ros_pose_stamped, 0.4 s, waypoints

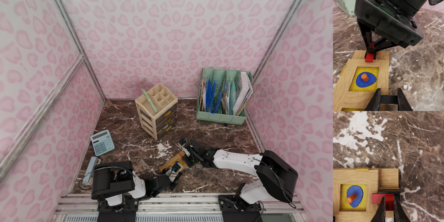R 229 -58 48, 40 31 -86, 63 -78 0, 14. L 140 -5 45, 56 -70 -43, -78 -63 1, 26. Camera -117 55 887, 64 1 -77, 0 -100 -1
right_pose: {position: {x: 0.2294, y: -0.0578, z: 0.0477}, orientation: {x: -0.910, y: -0.320, z: -0.248, w: 0.085}}
right_gripper: {position: 0.0141}
left_pose: {position: {x: 0.1396, y: -0.0051, z: 0.0447}, orientation: {x: 0.765, y: -0.363, z: 0.478, w: 0.233}}
left_gripper: {position: 0.0258}

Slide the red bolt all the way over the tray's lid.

right_pose: {position: {x: 0.2222, y: -0.0477, z: 0.0477}, orientation: {x: -0.911, y: -0.318, z: -0.248, w: 0.084}}
right_gripper: {position: 0.0035}
left_pose: {position: {x: 0.1396, y: -0.0022, z: 0.0416}, orientation: {x: 0.771, y: -0.365, z: 0.471, w: 0.225}}
left_gripper: {position: 0.0190}
